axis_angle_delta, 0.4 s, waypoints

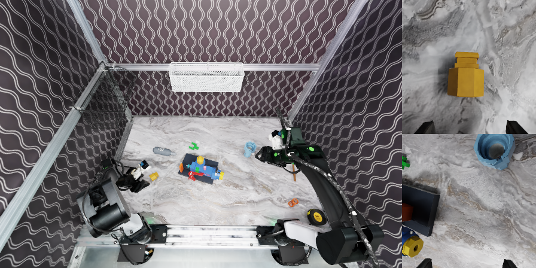R 284 -230 220, 42 32 -85, -6 -92 -38, 55. L 243 349 54, 36 -44 -82, -73 -68 4, 60. Camera -104 45 890, 62 1 -79, 1 -100 0

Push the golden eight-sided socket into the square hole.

right position: 0.0 0.0 0.0; gripper: 5.6
left position: 0.9 -0.4 0.5; rotation: -0.30 -0.87 -0.39 6.7; gripper: 6.0
